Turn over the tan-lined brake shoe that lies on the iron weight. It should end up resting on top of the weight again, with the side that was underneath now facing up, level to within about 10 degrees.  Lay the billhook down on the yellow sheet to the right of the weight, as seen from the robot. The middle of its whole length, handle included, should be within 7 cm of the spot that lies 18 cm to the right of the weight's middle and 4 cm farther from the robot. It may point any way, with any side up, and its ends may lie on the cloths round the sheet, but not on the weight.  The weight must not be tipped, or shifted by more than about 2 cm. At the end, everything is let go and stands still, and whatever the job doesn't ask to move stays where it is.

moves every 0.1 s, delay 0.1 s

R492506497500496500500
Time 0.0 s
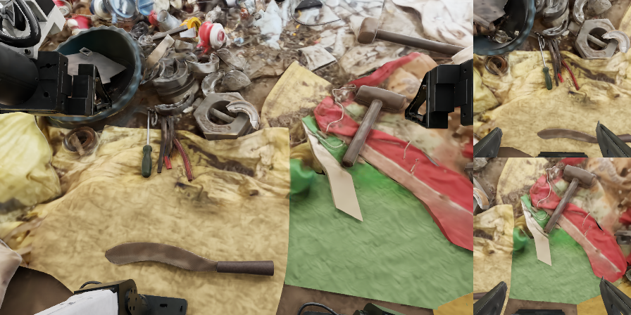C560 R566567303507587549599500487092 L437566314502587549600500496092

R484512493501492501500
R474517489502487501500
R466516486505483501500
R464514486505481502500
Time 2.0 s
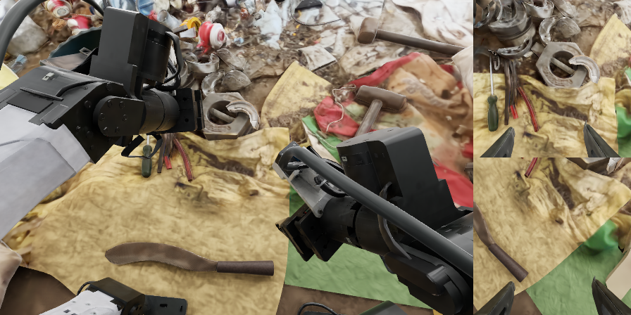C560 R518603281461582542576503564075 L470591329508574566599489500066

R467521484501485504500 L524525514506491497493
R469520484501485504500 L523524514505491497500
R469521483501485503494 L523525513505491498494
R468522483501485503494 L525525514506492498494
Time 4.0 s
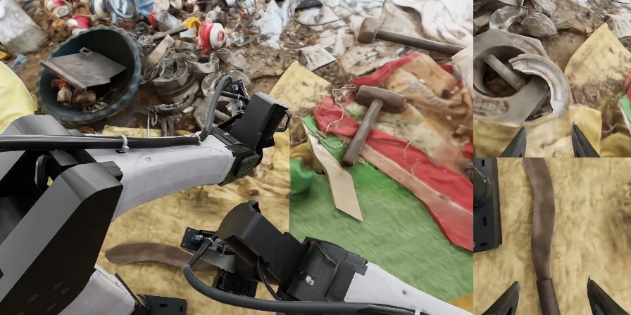C560 R485628265439577518530502595066 L501621342504560580597478512042

R495499494500495502500 L507490508504498498500
R496499495500496502500 L506488508504498498500
R496499495500496502500 L505488507504498498500
R497499495500496501500 L505488507504498498500
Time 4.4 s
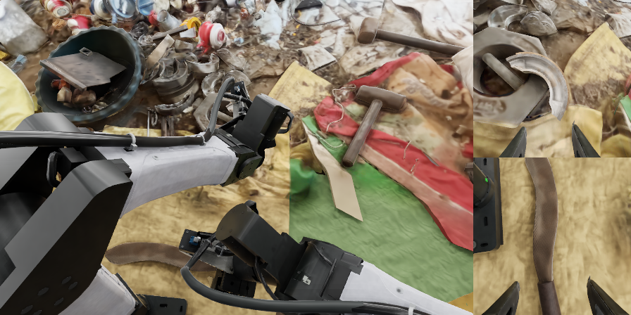C560 R484629265439577517529502596066 L501622343504560580597478512042

R497499495500496501500 L505488507504498498500
R497499496500497501500 L504490506504498499500
R498500497 L503495503
L501498502
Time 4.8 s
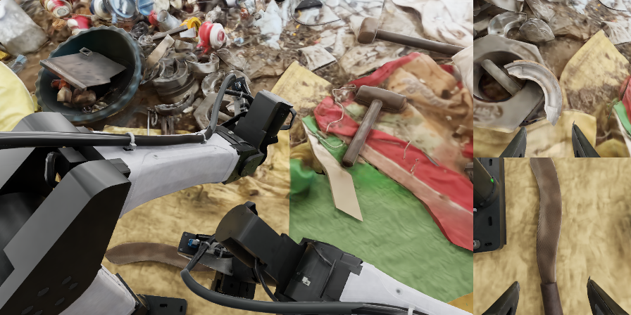C560 R484629264438577515527502596066 L503619344503558582596476513042

hold
hold
hold
hold
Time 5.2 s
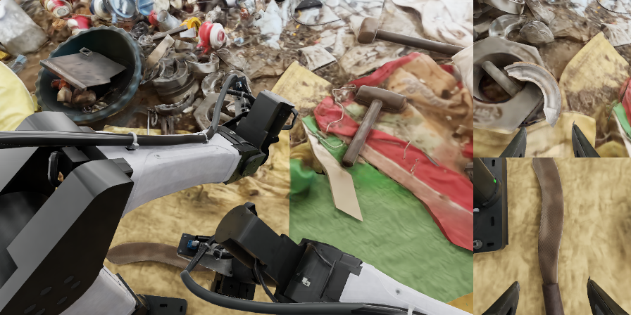C560 R483629264437576515526503597066 L503619344502557582596477513042

hold
R495506500 L501505506
R490512499 L503509511499500501500
R488518499 L502513515
R490519500 L501513514
R492517502499503498500 L499511513
